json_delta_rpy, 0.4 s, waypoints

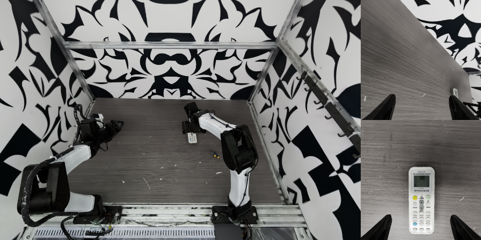R 426 -132 76, 38 4 -92, 9 -100 0, 78. L 395 275 140, 80 -33 -50, 16 -68 71, 76. Camera -135 -49 871, 62 -1 -78, 0 -100 1

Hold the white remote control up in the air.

{"right": {"position": {"x": 1.6, "y": 0.4, "z": -16.7}, "rotation": {"roll": 0.3, "pitch": 0.0, "yaw": -0.1}, "grip": 0.83}, "left": {"position": {"x": 0.3, "y": -0.1, "z": 0.4}, "rotation": {"roll": 0.4, "pitch": -0.2, "yaw": 0.1}, "grip": 0.79}}
